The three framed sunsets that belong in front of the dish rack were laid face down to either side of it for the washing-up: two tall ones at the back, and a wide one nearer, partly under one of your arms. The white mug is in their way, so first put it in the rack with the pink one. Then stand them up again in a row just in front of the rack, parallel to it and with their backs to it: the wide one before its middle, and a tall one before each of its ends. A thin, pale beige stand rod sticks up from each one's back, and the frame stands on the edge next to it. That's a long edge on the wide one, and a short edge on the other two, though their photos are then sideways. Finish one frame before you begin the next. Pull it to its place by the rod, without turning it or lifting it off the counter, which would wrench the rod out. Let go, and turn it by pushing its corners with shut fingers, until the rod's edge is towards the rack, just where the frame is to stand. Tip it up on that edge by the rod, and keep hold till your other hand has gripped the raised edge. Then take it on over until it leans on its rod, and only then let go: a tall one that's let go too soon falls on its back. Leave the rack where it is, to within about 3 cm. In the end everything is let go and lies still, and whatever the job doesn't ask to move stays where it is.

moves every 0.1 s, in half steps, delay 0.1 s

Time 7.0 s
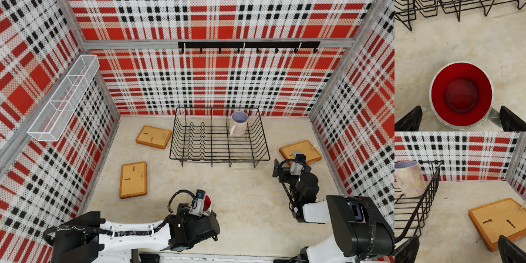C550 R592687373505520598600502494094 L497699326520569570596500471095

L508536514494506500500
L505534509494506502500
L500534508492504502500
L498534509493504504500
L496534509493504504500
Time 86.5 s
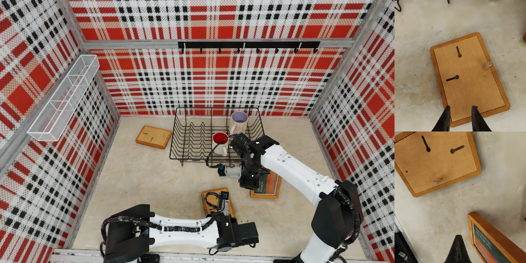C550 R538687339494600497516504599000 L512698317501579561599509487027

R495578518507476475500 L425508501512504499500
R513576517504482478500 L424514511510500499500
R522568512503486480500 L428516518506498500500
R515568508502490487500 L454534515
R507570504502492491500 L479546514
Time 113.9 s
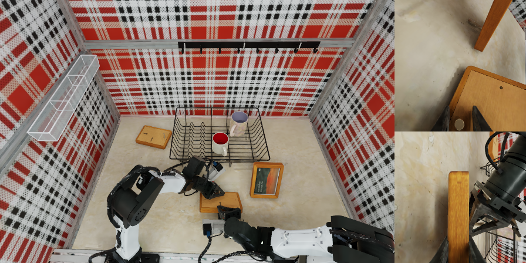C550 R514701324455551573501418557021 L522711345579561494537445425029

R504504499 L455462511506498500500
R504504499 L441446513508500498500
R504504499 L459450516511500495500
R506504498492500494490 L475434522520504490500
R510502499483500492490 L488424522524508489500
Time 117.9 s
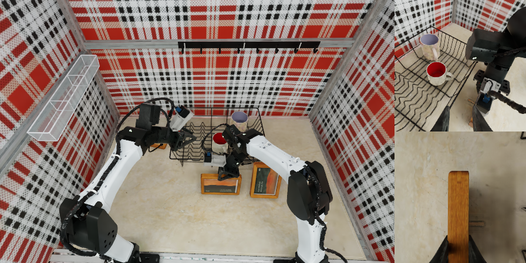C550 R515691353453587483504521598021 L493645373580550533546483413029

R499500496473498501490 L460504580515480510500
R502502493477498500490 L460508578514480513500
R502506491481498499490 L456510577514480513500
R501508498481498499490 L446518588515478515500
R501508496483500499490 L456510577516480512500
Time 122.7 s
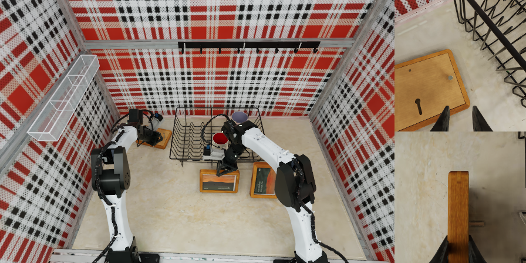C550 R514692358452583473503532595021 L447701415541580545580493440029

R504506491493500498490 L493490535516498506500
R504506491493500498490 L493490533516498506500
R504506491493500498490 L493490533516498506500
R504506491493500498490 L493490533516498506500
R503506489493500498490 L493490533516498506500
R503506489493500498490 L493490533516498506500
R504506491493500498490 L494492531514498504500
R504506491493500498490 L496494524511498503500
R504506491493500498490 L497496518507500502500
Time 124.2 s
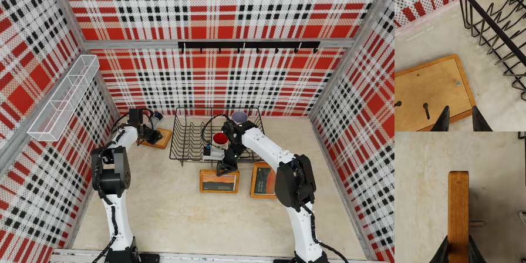C550 R514692358452583473503532595023 L446700418538578549581497441030

R500504500498500499523 L501492510
R500492500 L499494511
R507460502504502505500 L499494511
R512436505503504512500 L498494509
R517410516505506519500 L500494508
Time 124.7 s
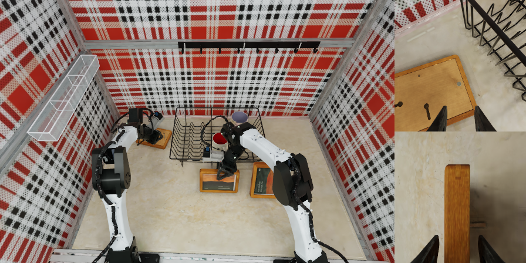C550 R515695357453583470503535594047 L446700418538578549581498441034

R518386532512510528500 L500494508
R510394528512508526500 L500492508
R484408511525504514500 L500494508
R459416495538500504500 L500494506
R435410483553498497500 L500494506
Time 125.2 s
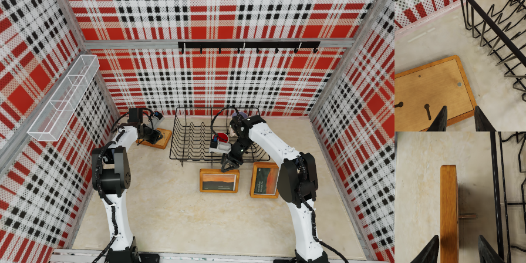C550 R519688363446580475505533594047 L446700418538578549581498441034

R424402480563498494500 L500496506
R445416497551504498500 L500494506
R452428499548508499500 L500494506
R452438493545512498500 L500494506
R450440485545512498500 L499496504
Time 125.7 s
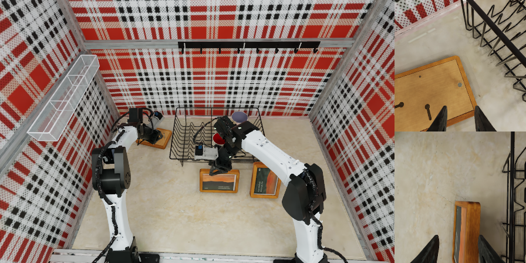C550 R506679355451587492499509600047 L446700419538578550581498441034

R439436468544508500500 L499496504
R439440461540508503500 L499496504
R447450459538508504500 L499496504
R463452481531510506500 L499496504
R465460481527510507500 L499496504
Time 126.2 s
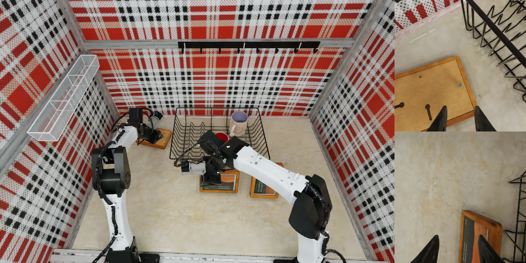C550 R496680343458591504496494600047 L446700419538578550581498441034

R466466474525510507500 L499498504
R463478457524508505500 L501498504
R466466468523506508500
R460464470524506512500
R461464472525508514500
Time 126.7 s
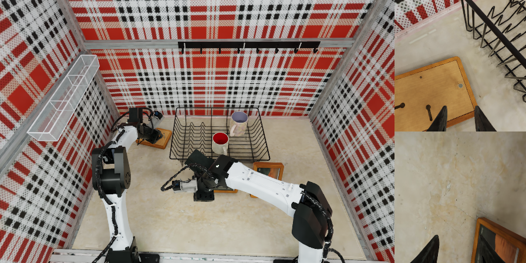C550 R491686331464593507492489599047 L446700419538578550581498441034

R459474460524506512500
R461464472523506514500
R456462471524506518500
R456462469524506520500
R450470456524506520500
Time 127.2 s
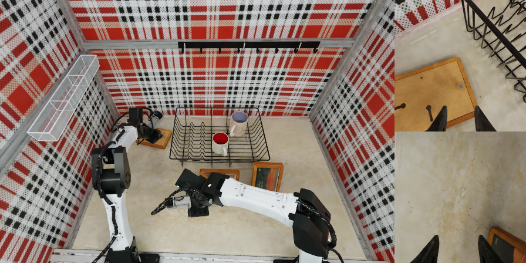C550 R487692321468594512488483598047 L446700419538578550581499441034

R453460468521506523500
R451458466522506527500
R448456465523506529500
R445458453523506531500
R448450463521506531500
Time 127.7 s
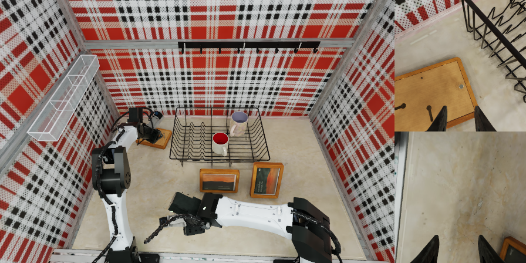C550 R482697309468593517484476596047 L446699419538578550581499441034

R447448461518506534500 L501506504
R445446462519508538500 L504510507
R441448448520506540500 L507514509
R446442457517506539500 L504512507
R450442456513506540500 L509516510
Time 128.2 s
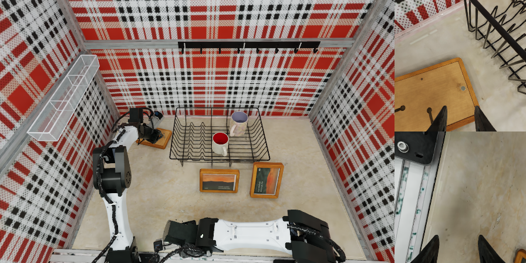C550 R477702295462590522479469593047 L446701420538578550581499441034

R454442455513508540500 L515518516
R458448441513508540500 L520524519
R459442449511506538500 L519520515
R464442448509506539500 L518520513
R469440457507508540500 L516516514
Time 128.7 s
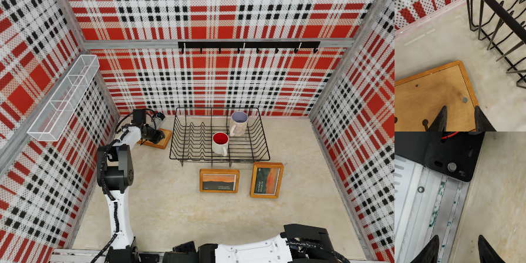C550 R475705282456586524476463590047 L448706423538578550581499441034

R475440455507508540500 L515514516
R472438454505506538500 L515516515
R469434465504508536500 L513514511
R471432477502510537500 L512510507
R474434482502510535500 L512506505
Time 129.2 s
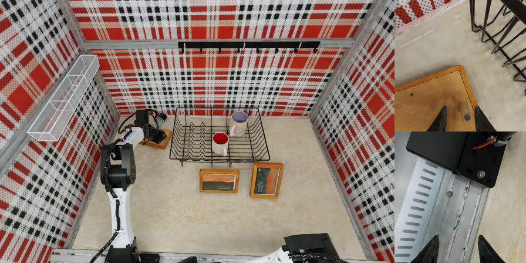C550 R477707272451583526475459588047 L449709426538578550581499441034

R477436486501510531500 L510504505
R473434487501508531500 L510504505
R473434487501508531500 L510506505
R475436486501508531500 L509508504
R477438486500508529500 L511506503
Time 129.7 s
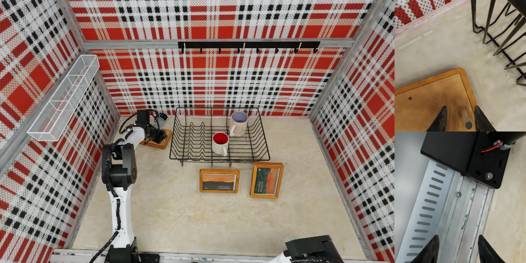C550 R478708268450582527475457587047 L450710427538578551581499441034

R474436491498508530500 L509506502
R472434496498510530500 L509502502
R471432500498510530500 L508500500
R469432501498510530500 L508500500
R469432501498510530500 L508500500
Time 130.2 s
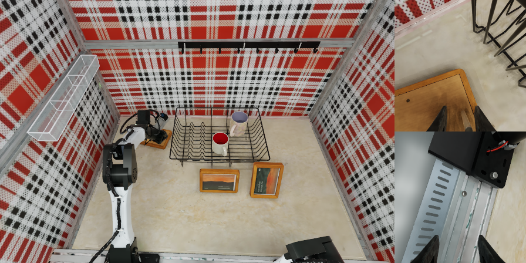C550 R479708267449582527475456586047 L450711427538578551581499441034

R471432500498510530500 L508500500
R471434500498508530500 L506500500
R470434498498508530500 L508500500
R470434498498508530500 L508502498
R468434499498508528500 L508502498
R469434501498508528500 L508502498
R471434500498508528500 L508502498
R471434500498508528500 L508502498
R469434501498508528500 L508502498
R471434500498508528500 L506502498
R471434500498508528500 L504502499
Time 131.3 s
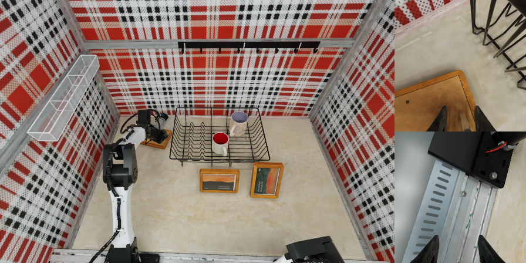C550 R479708267449582527476456586047 L451711427538577551581499441034

R471434500498508528500
R471434500498508528500
R471434500498508528500
R473440499499508525500
R479460500499506519500
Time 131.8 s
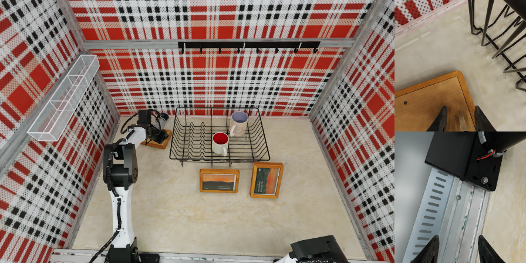C550 R477703267444578527480455587047 L451711427538578551581499441034

R487482499500504508500
R492494500
R494494500
R494494500
R494494500
R494496500499500502460 L499500498500500500465
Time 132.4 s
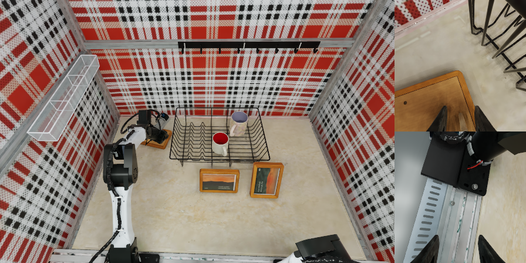C550 R476700267441576528483454587047 L451711427538578551581499441034

R494496500499500502460 L499500498500500500465
R494496500499500502473 L499500498500500500487
R494494500499500502494 L499502498500500500495
R494494500 L499502498500500500495
R496496499 L501502498500500500495
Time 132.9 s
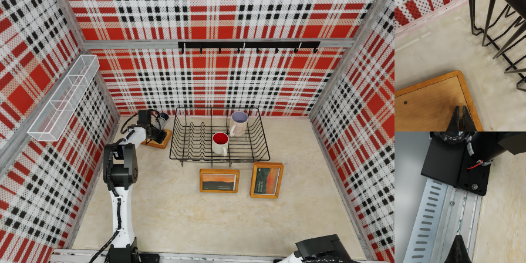C550 R475700267441576528483454587000 L451711428538577551581499441005

R496496499 L499502498
R496496499 L499502498
R496496499 L499502498
R496496499 L500496494502500499495
R496496499 L499490490504500501495
R496496499 L490502463
R496496499 L482514437502502499495
R496496499 L483516440
R496496499 L484518428494504500495
R496496499 L480518416494504500495
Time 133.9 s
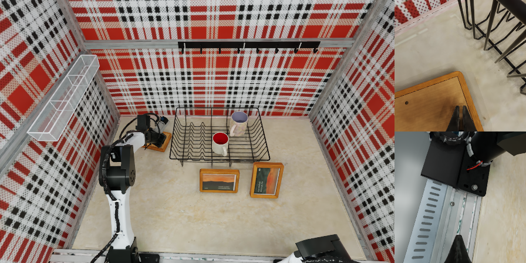C550 R475700267441575528484454587000 L451711423538575555581502441005

R496496499 L480520410489504499495
R496498499 L481520404487502499495
R496496499 L484520399487502499495
L485520396487502499495
L488520391485502500495
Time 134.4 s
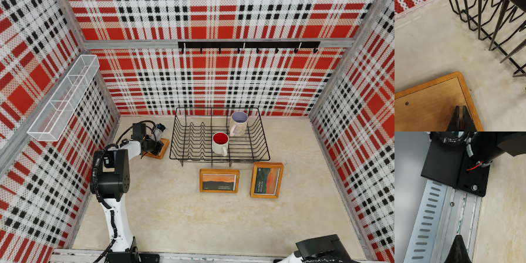C550 R475700267440575528484454587000 L449711410539574555580502440006

L490520391485500500495
L491520390485500500495
L495520387484500501495
L498520384484500501495
L499520388484498501495
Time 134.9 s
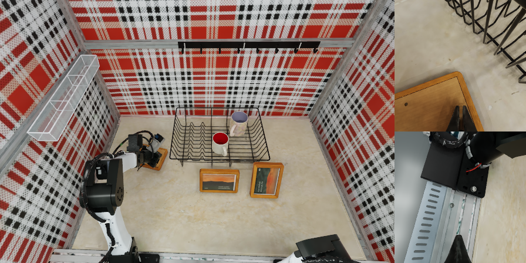C550 R475700267440575528484454587000 L448711394540574554580501440005

L502520385484498502495
L505520386484496502495
L505520393484494502495
L511520393484496502495
L519522393486496502495
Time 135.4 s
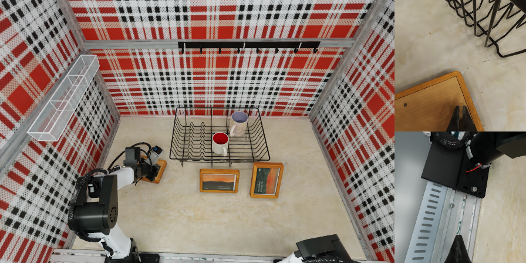C550 R475700267440575528484455588000 L449711377538576553581500441005

L522522394485498500495
L523524391484496501495
L523526391482496501495
L525528391480494502495
L528530388480494502495
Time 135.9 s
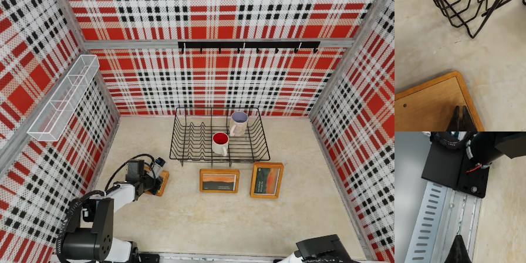C550 R475700267440575528484455588000 L454711361538576552581500441005

L528530388480494504495
L526532393478492504495
L529530396481492505495
L532526399485490504495
L521526413485490504495
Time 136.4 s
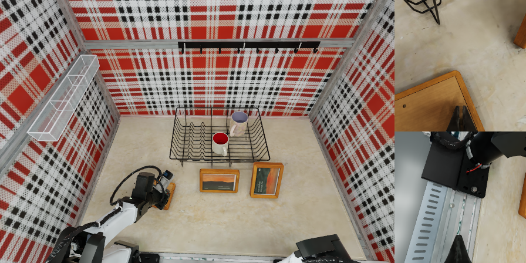C550 R475700267440575528484455588000 L463711345538577551580500440005

L521522419488488503495
L523516429493486504495
L537514427495488504495
L540510437495488504495
L517510464497484505495
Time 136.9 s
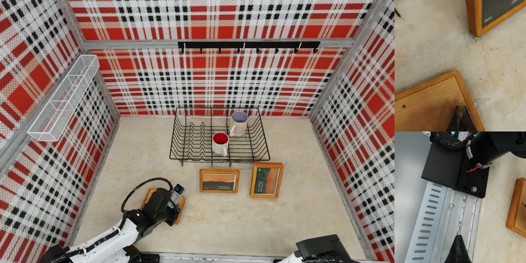C550 R475700267440575528484455588000 L475711331540578549578499437005

L511506474499484502495
L512504478499486502495
L517502479501490502495
L519500480500492500495
L509498487500492500495
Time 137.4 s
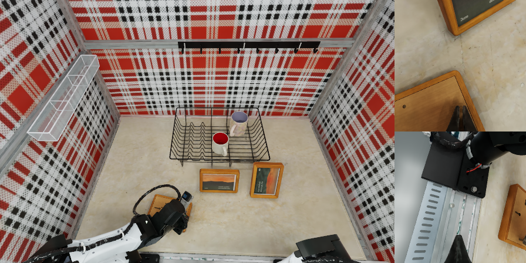C550 R475700267440575528484455588000 L482711324539578550579500439005

L507498490500492500495
L506498492500494500495
L509498493
L509498493
L510496491
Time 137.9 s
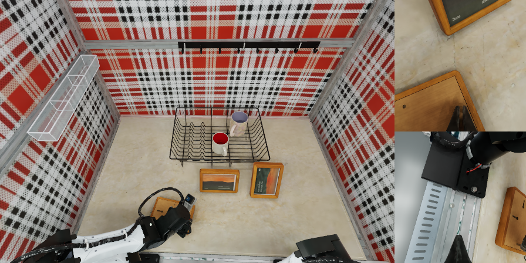C550 R475700267440575528484455588000 L485711322538577551580500440005

L512496490500498500495
L509496493
L501496498
hold
L498496501
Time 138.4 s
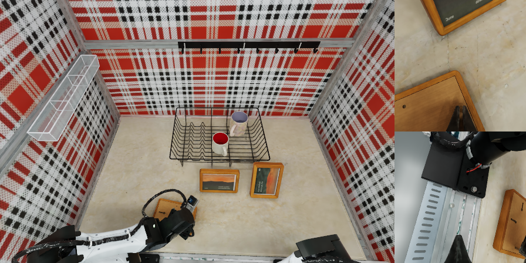C550 R475700267440575528484455588000 L487711321538577551580499440005

L498496501
L498496501
L498496501
L498496501
L498496501
L496496501
L497496503
L497496503
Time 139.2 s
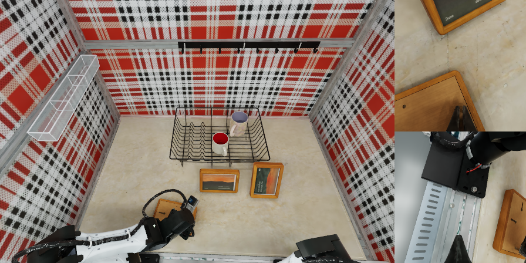C550 R475700267440575528484455588000 L487711320538578550581499441005

L497496503
L497496503
L497498503
L497498503
L499498502
L499498502
L499498502
L499498502
L499496502
L499498502
L499498502
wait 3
L499498502500500500523
L499498502500500500523
L499498502502500499517
hold
hold
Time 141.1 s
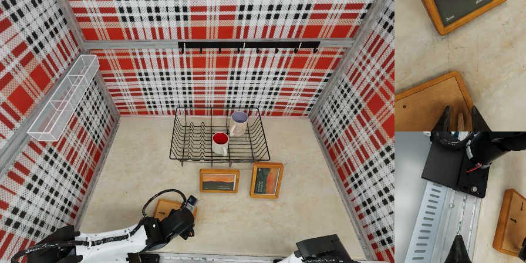C550 R475700267440575528484455588000 L487710321538577551581499441027

hold
R500502506 L496488493
R499502511500502500500 L492476486
R496504522498502499500 L485454475
R495506533497502497500 L476440467
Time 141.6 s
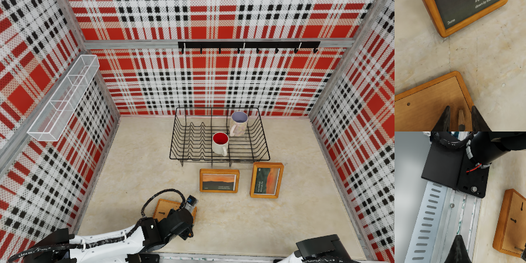C550 R475700267440575528484455588000 L487707320539576552581499441027

R495510547495502495500 L469436471495504512500
R496512551494502493500 L461440480492508523500
R498514542494500493500 L462458505488516537500
R497512534495496495500 L469474521484528544500
R497508526495496497500 L473492535480538545500
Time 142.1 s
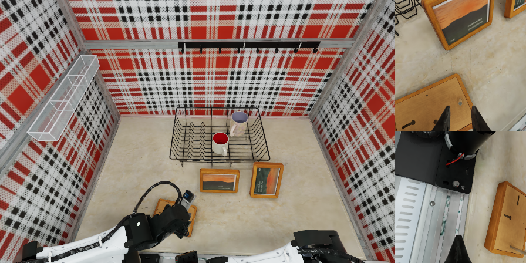C550 R474701277443577528489459590000 L484690320539576552579501439027

R496506524497496497500 L485504534475548545500
R495504526498496499500 L487514529471556537500
R491502527498498501500 L491516526468560528500
R492502531496498501500 L487528518466558518500
R488500532 L486540508460558513500
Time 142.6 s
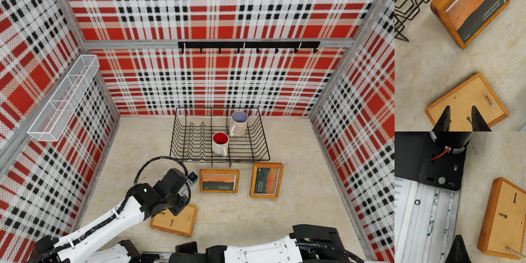C550 R474701284444579527490461592000 L479688332526590535566510425027

R487498533494498502500 L486546502458558506500
R486498531495498504500 L488544501458556498500
R487498529495496504500 L488536503459552487500
R489502526497496503500 L491530505460552478500
R486502523497496503500 L492524509463548467500
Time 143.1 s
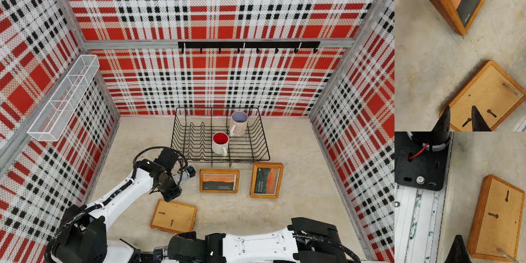C550 R473701291445579526493465593000 L473696340527596508545495411027

R485504521497496503500 L495520510468546459500
R487508518497494505500 L493520512471540450500
R486514516497494505500 L494518514476536445500
R487532512499494504500 L501534502482528451500
R490548507501494504500 L508542485487522460500
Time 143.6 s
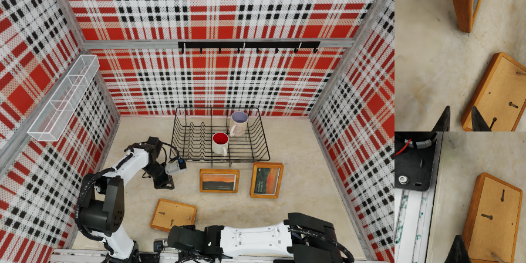C550 R472702296444579524494467594000 L467702349544589489526476406027

R493554504501494502500 L516544475489516468500
R501554504 L518544474490512472500
R501540504 L516538475489508476500
R501532502 L514532475488504480500
R501528502 L513528473489502482500
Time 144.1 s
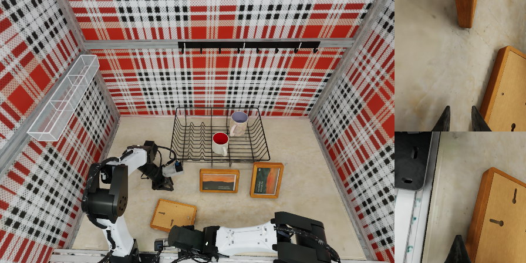C550 R471710298444580524493467594000 L467710350552584485515473405027

R502530501 L514526469487502485500
R506532500 L513528467485500485500
R506532500 L512526468485500485500
R506530500 L512526468485500485500
R506528500 L512526468484500486500
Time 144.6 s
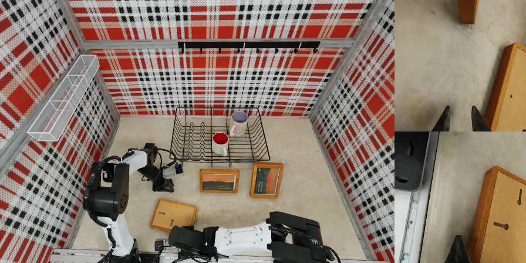C550 R470713298443579524494467594000 L467713350552584485514475404027

R508524500 L512520468484500486500
R508520500 L512514468484500486500
R508518498 L511510466484500486500
R508516498 L511508466484500486500
R508518498 L513508465484498486500
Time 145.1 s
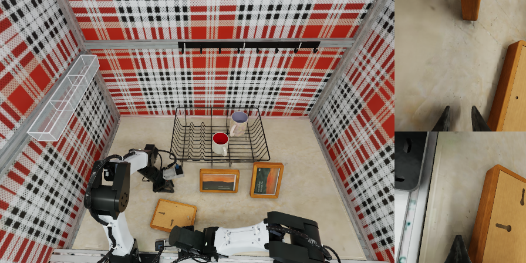C550 R470714298443579524494467594000 L467715351552584485513475404027

R510518497 L513508465484498486500
R510518497 L513508465484498486500
R510518497 L511506466484498488500
R510518497 L511504466484498488500
R510518497 L513504465484498486500
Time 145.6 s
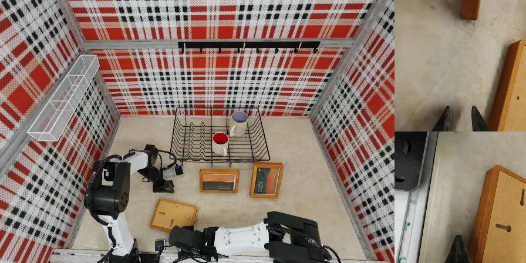C550 R470714298443578524494467594000 L467716350553584486513475404027

R508516498 L512504468484498486500
R502508499 L512504468484498488500
L512504468484498488500
L512504468484498488500
L512504468484498488500
